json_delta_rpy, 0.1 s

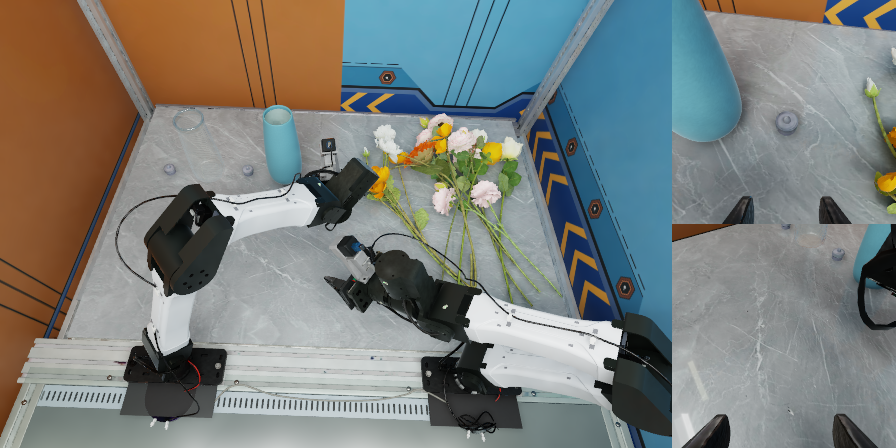R 170 -24 140, 50 72 -48, 82 -57 1, 59. L 409 8 116, 81 12 -57, 16 -99 1, 38. Camera -139 -12 837, 51 0 -86, 3 -100 2

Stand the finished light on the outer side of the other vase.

{}
